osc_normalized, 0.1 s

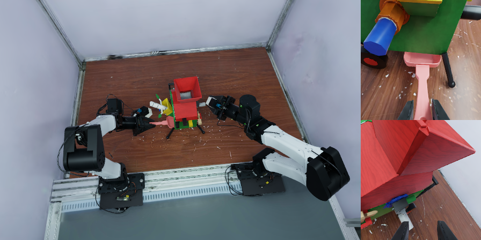R 269 -112 184, 70 66 -27, 68 -50 54, 29. L 242 156 75, 14 -86 -50, -99 -17 1, 18. Camera -199 45 936, 46 -2 -89, -9 -100 -2

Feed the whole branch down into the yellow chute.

[0.000, 0.000, 0.000, 0.000, 0.000, 0.000, 0.34, -0.007, 0.035, -0.011, 0.000, 0.000, 0.000, 1.00]
